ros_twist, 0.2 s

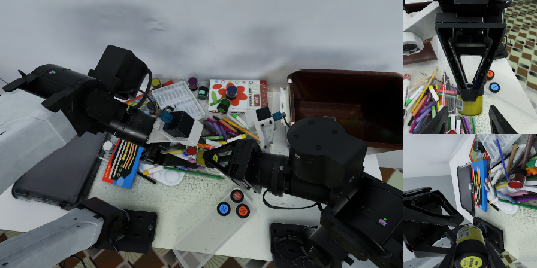R 143 6 190, 24 86 -45, -12 -43 -90, 34. L 152 41 196, -18 -83 -53, -98 22 -1, 49. Camera 50 2 557, 36 8 -93, 8 -100 -5

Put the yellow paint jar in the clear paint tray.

right_twist: {linear: {x: -0.028, y: -0.040, z: 0.000}, angular: {x: -0.10, y: -0.24, z: 0.01}}
right_gripper: {position: 0.023}
left_twist: {linear: {x: 0.057, y: 0.104, z: 0.055}, angular: {x: 0.09, y: -0.29, z: 0.72}}
left_gripper: {position: 0.050}
